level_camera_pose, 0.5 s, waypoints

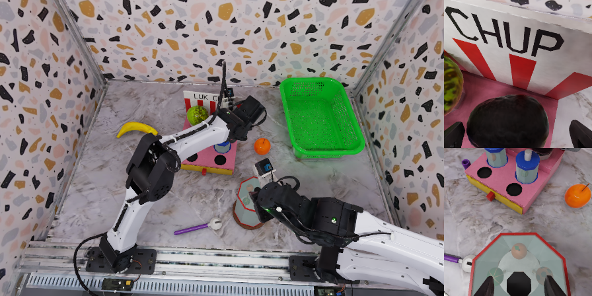R 114 650 263, -33 70 64, 89 0 45, 44. L 34 720 563, -13 68 72, 98 -1 19, 94. Camera 843, 2 85 53, 100 -2 0
R529663316467570564589500545044 L509680391487568572598499519094

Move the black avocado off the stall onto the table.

R528666316467571562588500547044 L507685393486569571598501519094
